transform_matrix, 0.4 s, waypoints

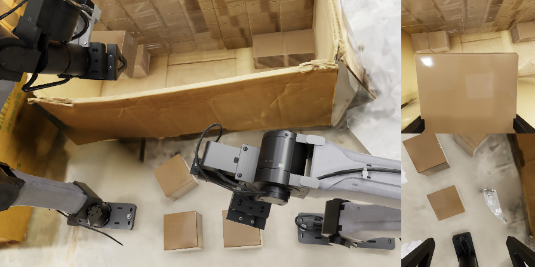R 40 -117 212, 12 28 -95, 98 -21 6, 91. L 269 177 339, 51 -6 -86, -11 -99 0, 79. Camera -115 -204 853, 38 27 -88, 10 -96 -25
right matrix: 0.182 0.976 0.121 0.040 0.936 -0.210 0.284 -0.117 0.302 0.061 -0.951 0.212; gripper: 0.091
left matrix: 0.854 -0.109 0.510 0.269 -0.093 -0.994 -0.057 0.177 0.513 0.001 -0.859 0.339; gripper: 0.079

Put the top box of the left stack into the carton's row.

right matrix: -0.108 0.994 -0.031 -0.010 0.938 0.112 0.327 -0.107 0.328 0.007 -0.945 0.097; gripper: 0.092
left matrix: 0.930 0.005 0.366 0.363 0.003 -1.000 0.006 0.199 0.366 -0.004 -0.930 0.211; gripper: 0.064
